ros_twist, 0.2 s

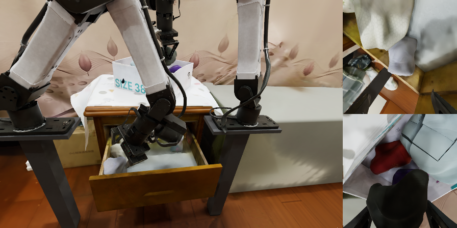R 273 -72 417, 25 -7 -97, 93 30 22, 72. L -5 83 151, 19 50 -85, -73 -51 -46, 83. Camera -410 -2 523, 86 -14 -49, -13 -99 6

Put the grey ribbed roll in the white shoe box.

right_twist: {linear: {x: 0.002, y: -0.001, z: -0.072}, angular: {x: -0.10, y: 0.13, z: -0.01}}
right_gripper: {position: 0.066}
left_twist: {linear: {x: 0.024, y: 0.040, z: -0.058}, angular: {x: 0.05, y: 0.37, z: -0.52}}
left_gripper: {position: 0.083}
